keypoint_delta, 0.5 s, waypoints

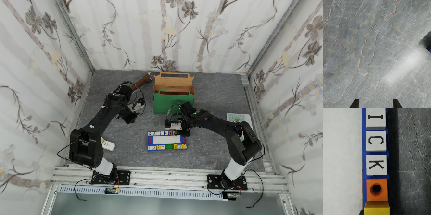R 83 931 373, -48 88 -3, -3 2 100, 22. L -172 858 422, 14 99 10, 67 -2 -74, 34. Camera 974, 0 86 50, 100 0 0

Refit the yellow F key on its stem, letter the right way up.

R499448501499501526501500482 L500500500497500503503500497
